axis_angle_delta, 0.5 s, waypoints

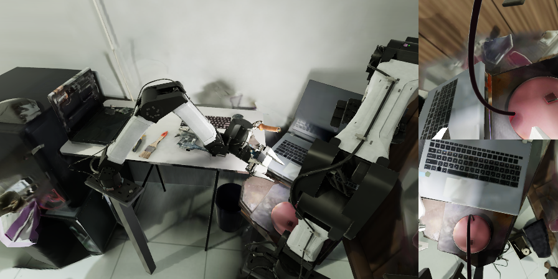R 273 -360 312, 47 -3 -88, -3 -100 1, 95. L 273 -194 83, -1 -96 -29, -78 19 -59, 65. Camera -290 -236 663, 67 36 -65, 47 -88 0

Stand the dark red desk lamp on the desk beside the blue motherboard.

right position: 0.0 0.0 0.0
left position: 0.1 -12.8 -0.4; rotation: -0.81 -0.54 -0.23 6.9; gripper: 6.6
